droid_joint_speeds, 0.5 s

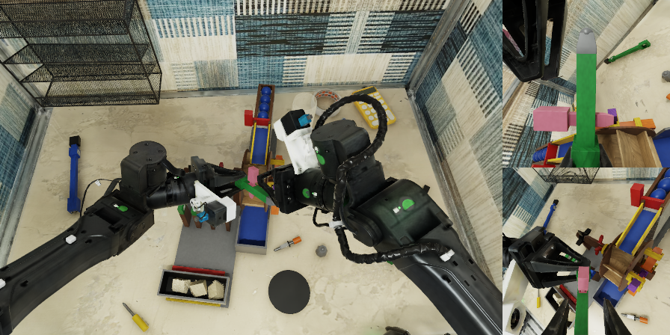R joints 30 72 77 -45 -15 18, 294 -89 296, 51 58 -63, 43 -81 -40, 33. L joints -33 91 59 13 41 72, 325 -33 232, 24 -94 -26, -58 8 -81, 20. Camera 19 -46 827, 49 -2 -87, -5 -100 -1

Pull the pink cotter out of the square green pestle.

[0.07, 0.11, -0.02, 0.17, 0.08, 0.13, 0.64, 0.00, 0.00, 0.00, 0.01, 0.00, 0.01, 1.00]
